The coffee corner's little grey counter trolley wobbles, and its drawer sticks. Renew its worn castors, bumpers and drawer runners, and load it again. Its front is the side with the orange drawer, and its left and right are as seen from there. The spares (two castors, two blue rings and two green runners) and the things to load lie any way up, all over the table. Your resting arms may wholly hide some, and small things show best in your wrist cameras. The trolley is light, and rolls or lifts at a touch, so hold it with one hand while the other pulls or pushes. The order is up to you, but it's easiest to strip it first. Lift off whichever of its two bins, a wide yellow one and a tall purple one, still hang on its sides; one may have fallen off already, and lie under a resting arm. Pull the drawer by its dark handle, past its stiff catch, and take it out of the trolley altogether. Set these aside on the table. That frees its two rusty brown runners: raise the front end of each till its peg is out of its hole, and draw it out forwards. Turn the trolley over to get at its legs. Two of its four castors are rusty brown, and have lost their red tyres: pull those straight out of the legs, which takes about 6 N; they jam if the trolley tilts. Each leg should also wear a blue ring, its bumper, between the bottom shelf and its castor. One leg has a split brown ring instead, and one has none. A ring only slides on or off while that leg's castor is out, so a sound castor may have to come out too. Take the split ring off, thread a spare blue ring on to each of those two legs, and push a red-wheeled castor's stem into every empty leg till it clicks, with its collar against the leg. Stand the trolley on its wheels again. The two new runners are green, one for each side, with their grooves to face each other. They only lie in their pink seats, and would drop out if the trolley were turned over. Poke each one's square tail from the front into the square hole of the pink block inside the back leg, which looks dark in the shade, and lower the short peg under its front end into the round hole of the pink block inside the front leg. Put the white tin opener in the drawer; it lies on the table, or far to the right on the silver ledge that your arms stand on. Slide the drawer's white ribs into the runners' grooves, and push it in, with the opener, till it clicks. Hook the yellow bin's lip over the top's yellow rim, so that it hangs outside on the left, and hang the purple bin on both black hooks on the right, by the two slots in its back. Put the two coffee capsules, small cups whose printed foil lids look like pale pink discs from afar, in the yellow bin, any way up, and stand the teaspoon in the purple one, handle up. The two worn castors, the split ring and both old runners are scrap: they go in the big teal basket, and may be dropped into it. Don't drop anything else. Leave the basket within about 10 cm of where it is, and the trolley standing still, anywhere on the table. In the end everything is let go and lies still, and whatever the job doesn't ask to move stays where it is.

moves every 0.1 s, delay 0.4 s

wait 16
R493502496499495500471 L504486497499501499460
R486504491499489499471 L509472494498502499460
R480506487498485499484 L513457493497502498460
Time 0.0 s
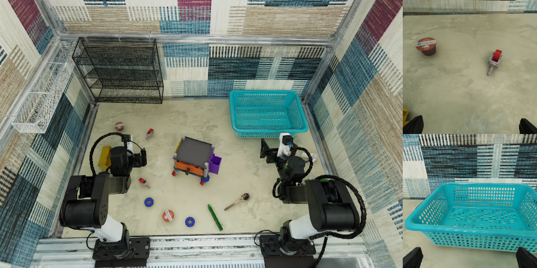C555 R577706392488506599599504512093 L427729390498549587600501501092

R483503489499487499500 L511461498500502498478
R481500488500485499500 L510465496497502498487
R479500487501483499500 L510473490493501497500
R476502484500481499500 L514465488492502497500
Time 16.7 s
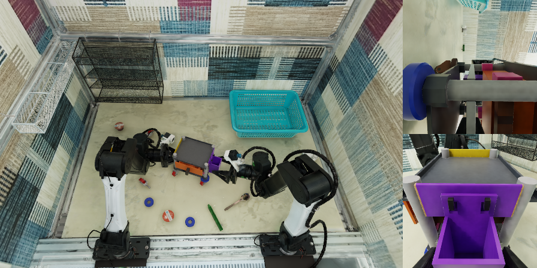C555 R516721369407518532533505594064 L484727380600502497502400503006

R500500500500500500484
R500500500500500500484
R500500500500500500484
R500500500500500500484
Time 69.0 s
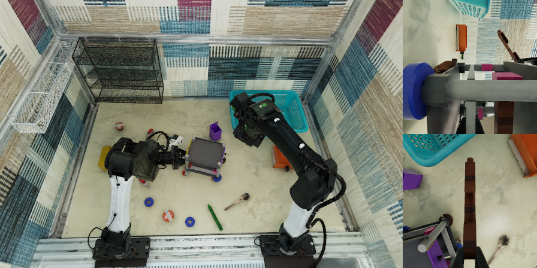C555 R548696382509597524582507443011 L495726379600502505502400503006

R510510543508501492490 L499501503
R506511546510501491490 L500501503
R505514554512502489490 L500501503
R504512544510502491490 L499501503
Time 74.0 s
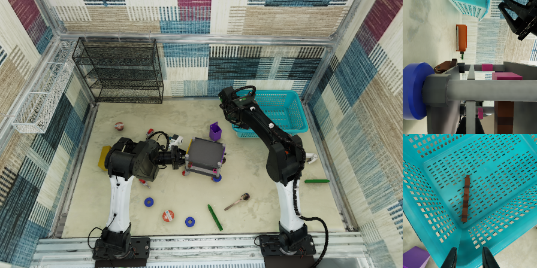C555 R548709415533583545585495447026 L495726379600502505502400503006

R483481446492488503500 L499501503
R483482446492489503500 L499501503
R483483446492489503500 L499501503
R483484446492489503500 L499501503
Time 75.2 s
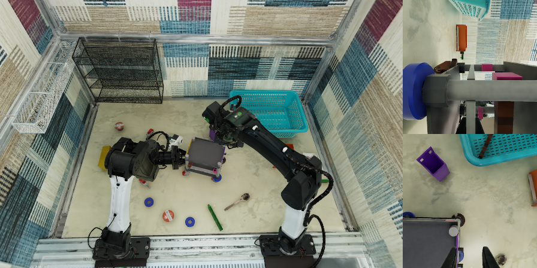C555 R528692378514589543598495479026 L495726379600502505502400503006

R476506464502500501500 L499501503
R476508469504501500500 L499501503
R474515479507504499500 L499501503
R472524488509506498500 L499501503
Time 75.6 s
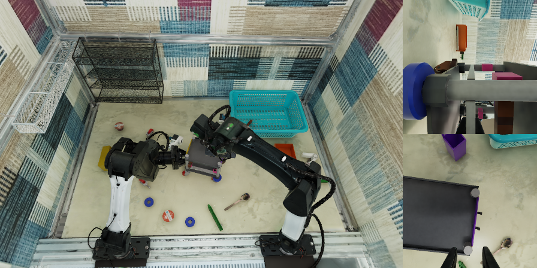C555 R518691365508590543599497488026 L495726379600502505502400503006

R470530494510508498500 L499501503
R470532499512509498500 L500501503
R473530502512510498500 L499501503
R476525504512509498500 L499501503
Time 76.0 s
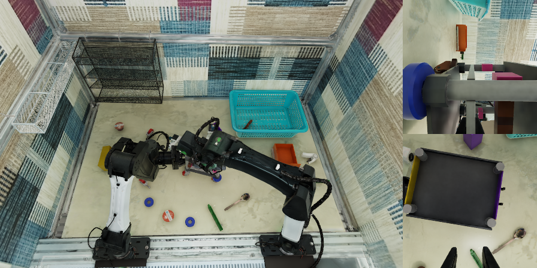C555 R508693357507587548599499489026 L495726379600502505502400503006

R481517505511508499500 L499501503
R484509504511507501500 L500501503
R488505503510506501500 L500501503
R489505501508505500500 L499501503
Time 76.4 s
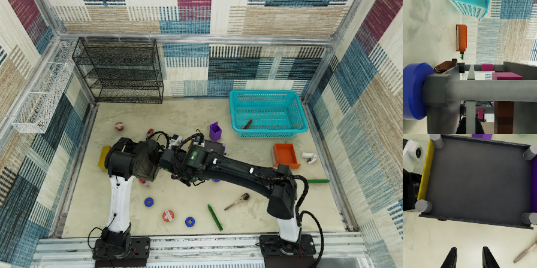C555 R497705357513582555598496482026 L495726379600502505502400503006

R491506500507504499500 L499501503
R494506499506503499500 L499501503
R496505498505502498500 L499501503
R496503499505502498500 L499501503
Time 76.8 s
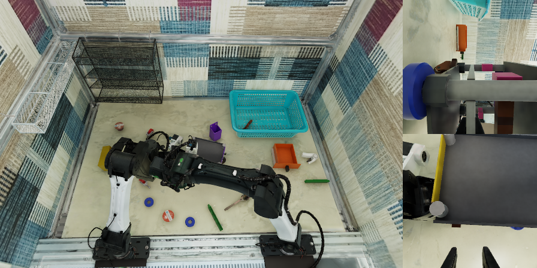C555 R492709359515578561597499477026 L495726379600502505502400503006

R495504499505502498500 L499501503
R496505498504502498500 L500501503
R499503497503501498500 L500501503
R501501496503501498500 L499501503
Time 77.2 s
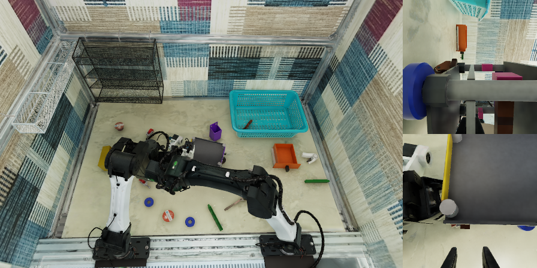C555 R489711359516576563597500475026 L495726379600502505502400503006

R502499496503501498500 L499501503
R502499496503501498500 L499501503
R502499496502500498500 L499501503
R503499496502500497500 L499501503
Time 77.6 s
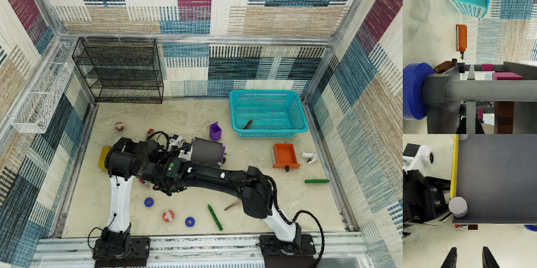C555 R488712360517575564596501474026 L495726379600502505502400503006

R503500496501500497500 L499501503
R504501497 L500501502
R504501499 L500501502
R503500500 L499501503
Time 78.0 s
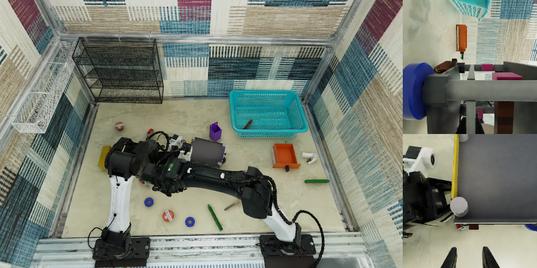C555 R487712359517574565596502473026 L495726379600502505502400503006

L499501503
L499501503
L499501503
L499501503
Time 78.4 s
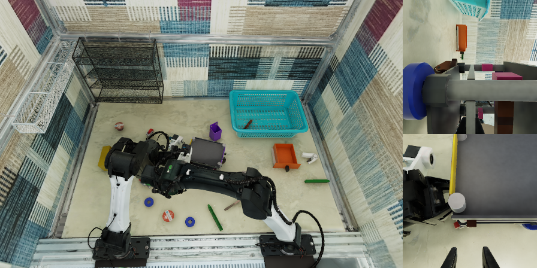C555 R488712359519573566596500473026 L495726379600502505502400503006

L499501503
R502506506 L500501502
R504510510 L500501503
R505513513 L499501503
R505513514 L499501503
R503508513 L499501503
R501506510 L499501503
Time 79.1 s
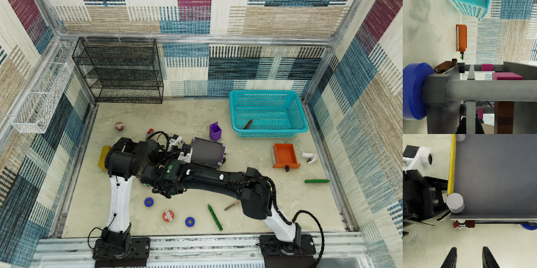C555 R488713359519573566596499473026 L495726379600502505502400503006

R501506508 L499501503
R502506508 L499501503
R502506509 L500501502
R502505510 L500501502
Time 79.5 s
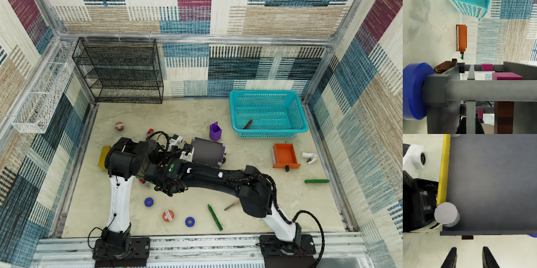C555 R490717362520573566596498472026 L495726379600502505502400503006

R502503508 L499501503
R502502505 L499501503
R501500503 L499501503
R501499503 L499501503
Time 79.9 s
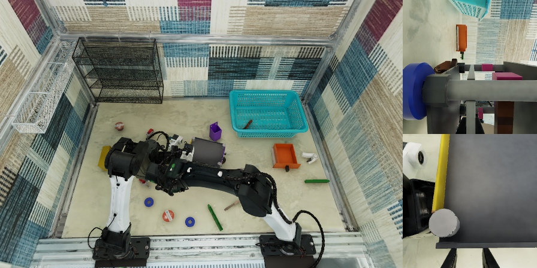C555 R490719364520573566596498473026 L495726379600502505502400503006

R501499503 L499501503
R501499502 L499501503
R501498502 L500501503
R501496501 L500501503
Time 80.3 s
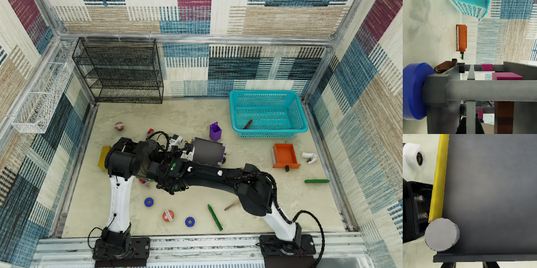C555 R490720365520573566596498473026 L495726379600502505502400503006

R500495501 L499501503
R500495500 L499501503
R499494499 L499501503
R499495499 L499501503
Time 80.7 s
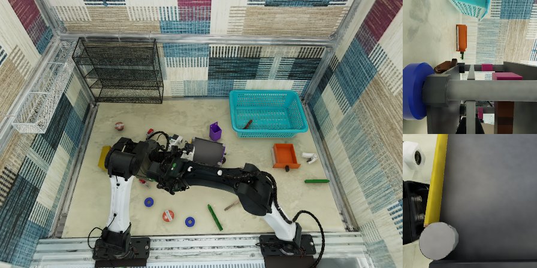C555 R490721365520573566596498473026 L495726379600502505502400503006

R500498499 L499501503
L499501503
L500501502
L500501502
